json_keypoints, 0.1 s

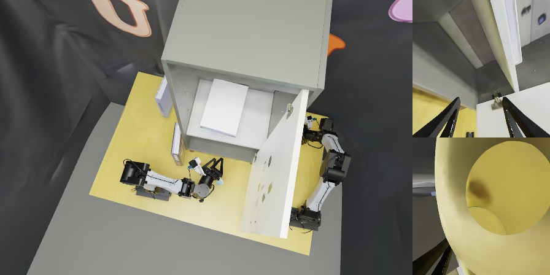R 443 -289 51, 19 86 -47, -15 -45 -88, 94. L 154 88 248, 96 -29 -3, -11 -46 88, 71. Camera -148 83 1519, 30 6 -95, 19 -98 0
{"right": {"points": [420.8, -392.3, 107.6, 451.7, -263.2, 100.8, 434.5, -314.8, 0.4]}, "left": {"points": [39.6, 123.6, 252.4, 149.3, 67.6, 288.1, 159.2, 109.4, 208.3]}}

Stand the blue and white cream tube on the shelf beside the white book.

{"right": {"points": [425.6, -380.7, 106.4, 458.6, -252.4, 95.4, 442.7, -307.7, -3.4]}, "left": {"points": [15.4, 133.9, 222.5, 115.9, 59.3, 250.9, 135.7, 115.1, 181.9]}}
